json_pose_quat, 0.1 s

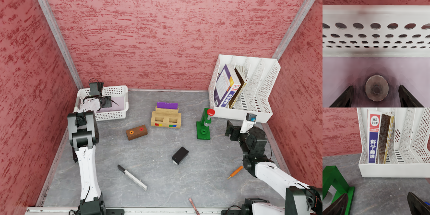R 375 -316 168, 96 -7 -27, -9 -100 -4, 93. L 622 412 22, 63 10 -77, 16 -99 0, 68. Camera -128 71 884, 64 -2 -77, 0 -100 2
{"right": {"position": [0.375, -0.316, 0.168], "rotation": [0.011, 0.796, -0.046, 0.603], "gripper": 0.093}, "left": {"position": [0.622, 0.412, 0.022], "rotation": [0.027, -0.938, -0.073, -0.338], "gripper": 0.068}}

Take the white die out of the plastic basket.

{"left": {"position": [0.627, 0.412, 0.019], "rotation": [0.029, -0.936, -0.072, -0.344]}}
